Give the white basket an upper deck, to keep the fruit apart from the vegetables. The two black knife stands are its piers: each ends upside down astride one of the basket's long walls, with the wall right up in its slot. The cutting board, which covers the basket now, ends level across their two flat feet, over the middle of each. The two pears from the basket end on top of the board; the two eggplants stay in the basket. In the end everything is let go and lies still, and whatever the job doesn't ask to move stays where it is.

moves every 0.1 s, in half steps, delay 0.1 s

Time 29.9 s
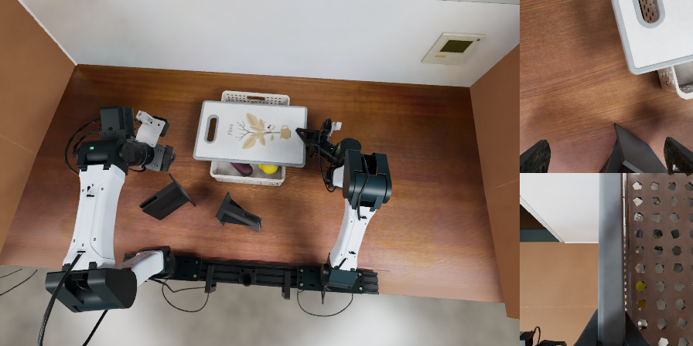C570 R531710365421501562501600498010 L431680329514590541595498470070

R500422502501500510491
R500420502501500510491
R500420502499500512491
R502422500497500512491
R502422500497500512491
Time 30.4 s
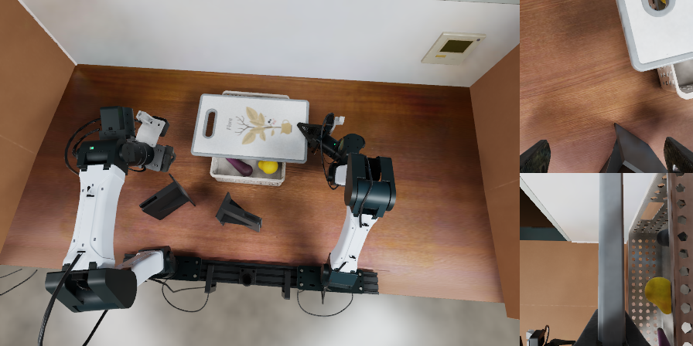C570 R531701366421500562500600500010 L431680329514590541595498470070

R524424496497506510491
R545424492499512510491
R581428484499524510491
R617436481499536510491
R639446479499544510491
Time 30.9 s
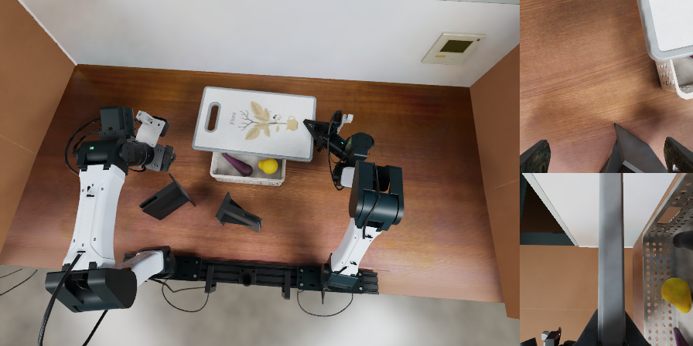C570 R540693362426499568499600501010 L431680329514590541595498470070

R645454478499550510492
R644460474499554510492
R642462471501554510491
R641462467503556508491
R641464463505556508492
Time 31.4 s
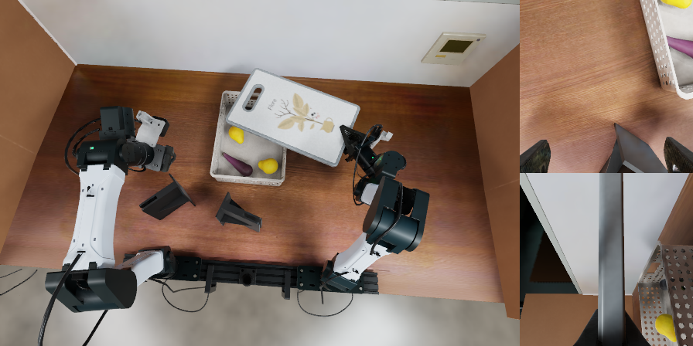C570 R568691355453500588499600499010 L431680329514590541595498470070

R643464458507558505491
R642464454507558505491
R638462451508558503491
R634460447510556503492
R614462451510550503492
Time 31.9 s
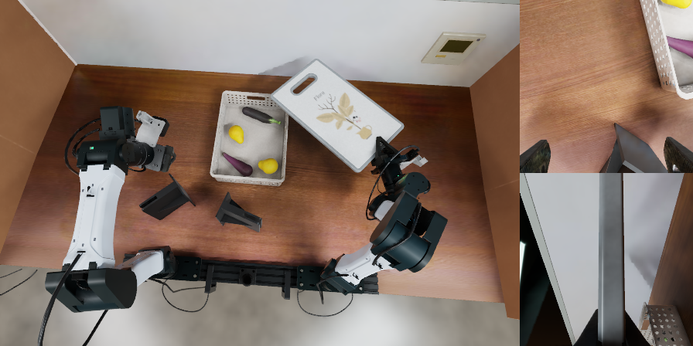C570 R595691345489502599498600498010 L431680329514590541595498470070

R598462457510542503491
R569458469510530503492
R548456477512522501492
R525458488512512501492
R513460493512506501492
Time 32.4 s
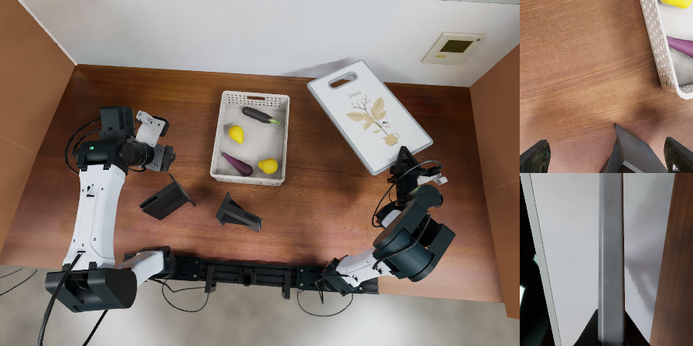C570 R608691339509503600498600497010 L431680329514590541595498470070

R510458497512504501491
R510458497512502501491
R510458497512502501492
R510458497512502503491
R508460497512502503491
R506470499510502503491
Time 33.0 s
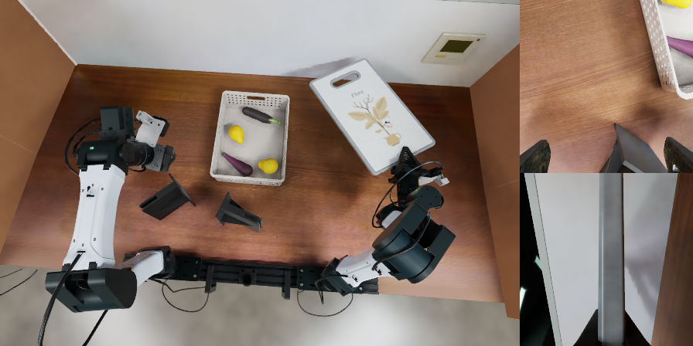C570 R609688339510500599499600500010 L431680329514590541595498470070

R504482502506500503491
R504494502
R504496502
R504496502
R502496504
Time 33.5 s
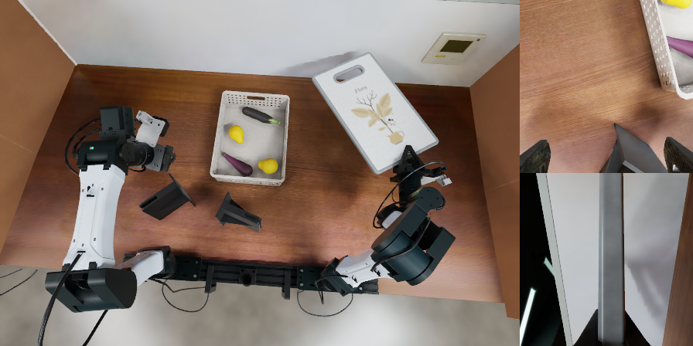C570 R609686338510498599496600503010 L431680329514590541595498470070

R502496504
R502496504 L508504503496506500500
R502498504 L519508506492514499500
R502498504 L547520514482534498500
L573526525476552496500
L604530538473574494500
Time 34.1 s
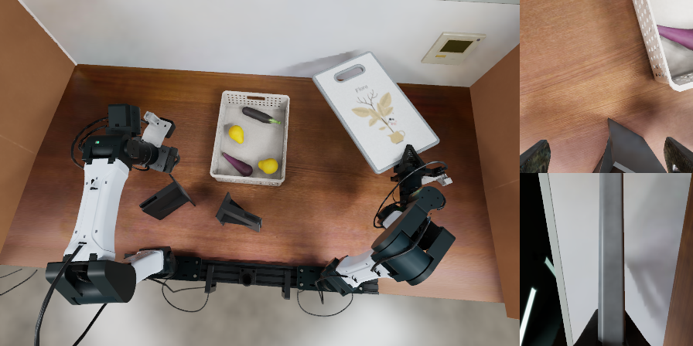C570 R609686339510497599497600503010 L436685329519594528591494459070

L623532543473586490500
R500504500 L637538545477594486500
R500504500 L643542545480596484500
R500504500 L646544540486594479500
R500504500 L648546538492592475500
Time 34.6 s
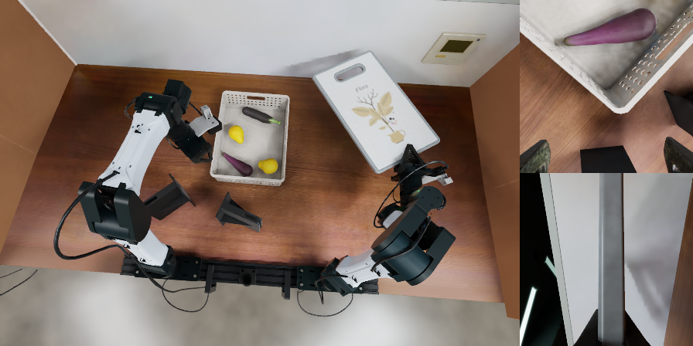C570 R609685339510497599497600503010 L463695337530595493554477419070

R500504500 L648548532495588472500
R500504500 L647550530499586470500
R500504500 L635546523503578468500
R500504500 L622544521507570467500
R500504500 L588530514507552471500
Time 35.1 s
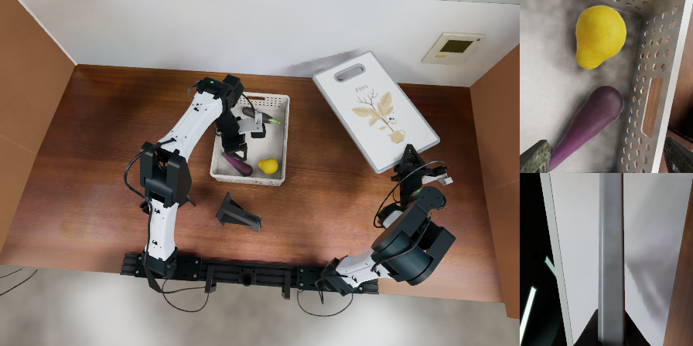C570 R609685339510497599498600503010 L491706343534590473502470405070

R500504500 L563520510506538477500
R500504500 L535510505502522484500
R500504500 L520506504501512488500
R500504500 L512504503497508492500
L510506503497504492500
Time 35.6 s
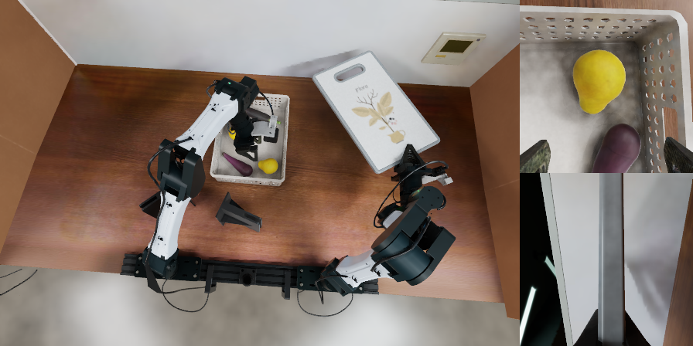C570 R609685339510497599498600503010 L497708343536589471486474404070

L510506503497504494500
L508508501495504494500
L508508503498502496500
L504504502
hold
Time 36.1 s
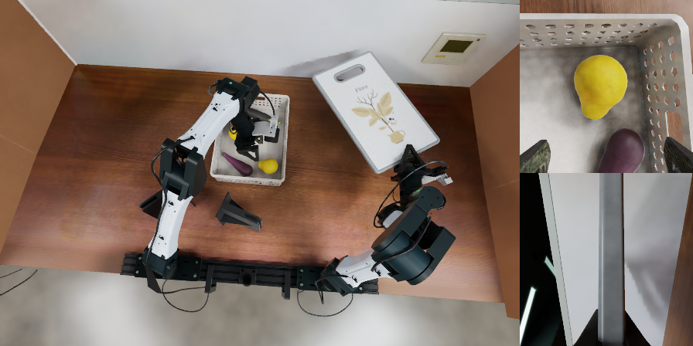C570 R609686339510497599497600503010 L499709344537587469484473405070

hold
hold
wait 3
L506510499
L510518499
L519540490
